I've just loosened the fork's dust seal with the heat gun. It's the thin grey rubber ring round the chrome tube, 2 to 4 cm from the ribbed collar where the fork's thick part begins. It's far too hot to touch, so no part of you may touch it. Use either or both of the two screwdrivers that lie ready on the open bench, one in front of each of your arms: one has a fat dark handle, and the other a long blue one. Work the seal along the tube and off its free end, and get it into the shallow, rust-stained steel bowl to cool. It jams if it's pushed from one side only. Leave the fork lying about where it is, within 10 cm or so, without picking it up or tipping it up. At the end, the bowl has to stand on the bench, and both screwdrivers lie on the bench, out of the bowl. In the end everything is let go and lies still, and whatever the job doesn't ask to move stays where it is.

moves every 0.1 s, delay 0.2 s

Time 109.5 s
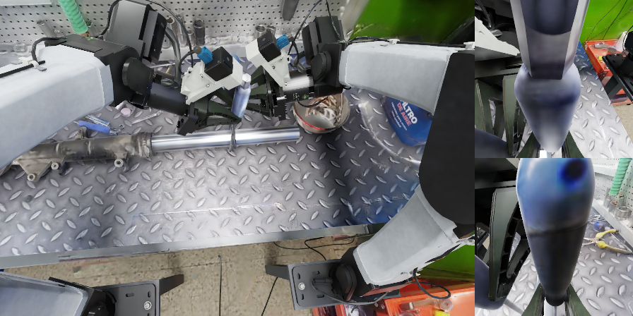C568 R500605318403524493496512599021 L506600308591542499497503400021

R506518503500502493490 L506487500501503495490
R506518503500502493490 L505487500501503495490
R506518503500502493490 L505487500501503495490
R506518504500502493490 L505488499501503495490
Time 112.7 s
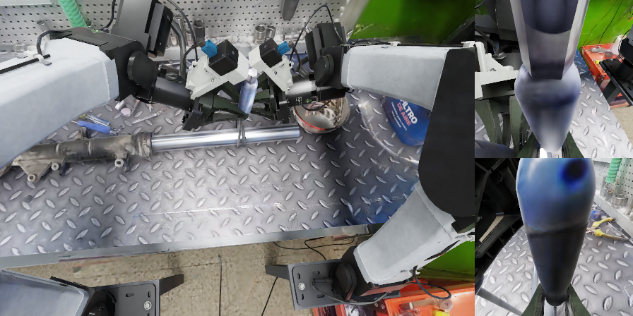C568 R502609318404529495499513599021 L509597309592539496494505400021

R509499504500503499490 L509500500
R510499503500503499490 L510500501500503499490
R510498503501503499490 L512500501500503499490
R510498502502503499490 L513499502500504499490
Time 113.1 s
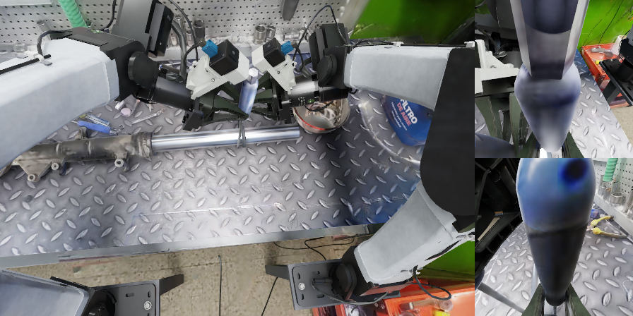C568 R504610319404529497501515599021 L509597308592539496494505400021

R510498502501504499490 L513500502500504499490
R511499503501504498490 L513501503500504498490
R511500503500504498490 L513504504499504498490
R511500503500504498490 L513504504499504499490
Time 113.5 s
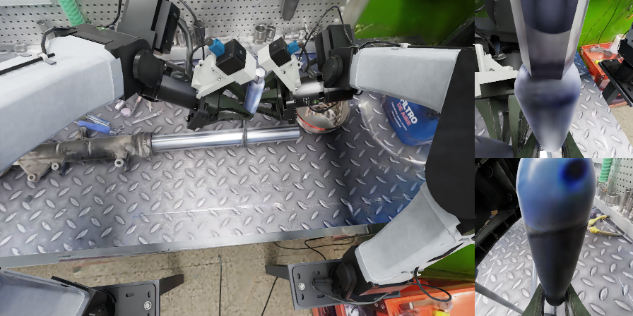C568 R506609319404529499504515599021 L511596308592539495492507401021

R512501503500504498490 L514504504499504498490
R511501503501504498490 L513503504500504498490
R511501503501504498490 L513504504500504498490
R512501503500504497490 L514504504500504498490
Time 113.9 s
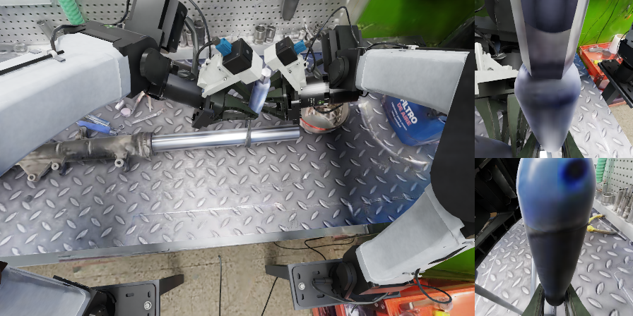C568 R508609320404528502506515599021 L513596308592539493490507401021

R514501504500505497490 L516504503500505498490
R515501505500505497490 L517504503500505498490
R512502503500504497490 L514504503500504498490
R512503503501504497490 L514504503500504498490
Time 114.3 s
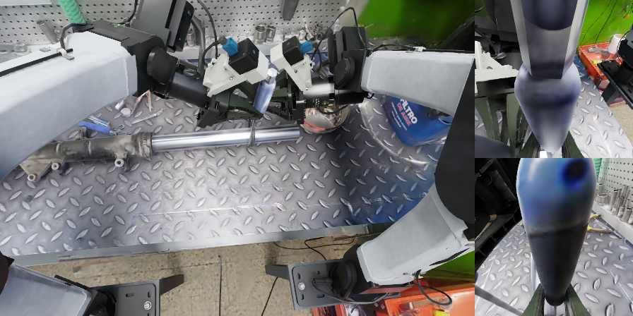C568 R511608320404527505509515598021 L516596308592539491488507401021

R512503503501504497490 L514504504500504499490
R512503502500504496490 L514504504499504499490
R513503503500504496490 L514504504499504499490
R512503503501504496490 L513505504500504498490
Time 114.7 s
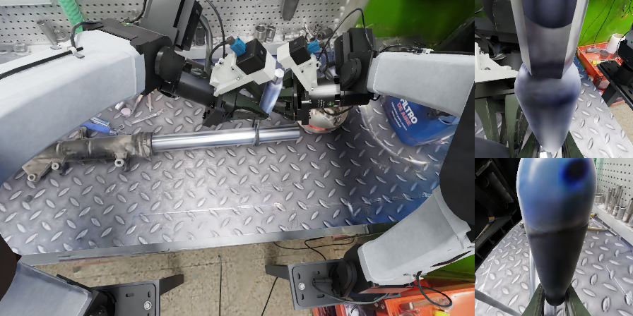C568 R513608321404527507512516598021 L518596308592539490486508401021

R512504503501504496490 L513505504500504498490
R512504503501504496490 L513505503500504498490
R512505503501504496490 L514504503500504498490
R512505502501504496490 L514504503500504498490
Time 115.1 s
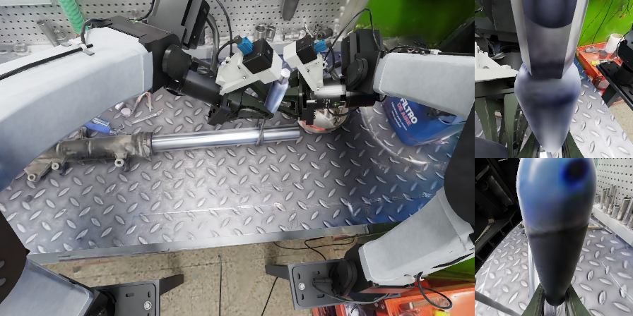C568 R515607321404527510514516598021 L520596308591539488484508402021

R511505502501504496490 L513504504500504499490
R510505502501504495490 L512505504499503499490
R508505502500503495490 L510505504500503499490
R507505503500502496490 L508505504500503499490
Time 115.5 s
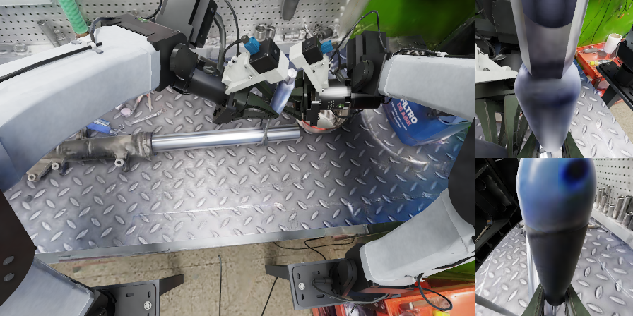C568 R517607321404526512517516597021 L522595308591539486482508402021

R506505503500502496490 L508505504
R506505503501502496490 L507505503
R505505503500502496490 L507506503
R505505503500502496490 L505505502
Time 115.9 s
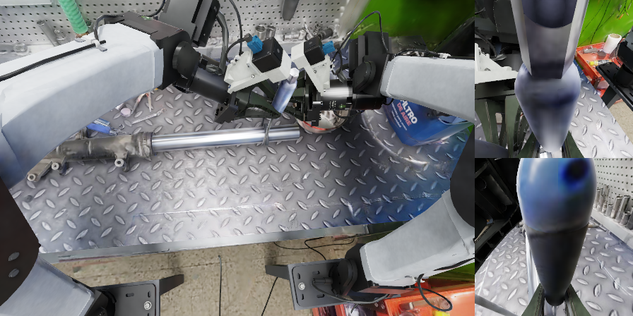C568 R518607321404527513517516597021 L523596308591539486481508402021

R504504502500501496490 L503503502
R503502502 L502500501
R502501502
R501501503
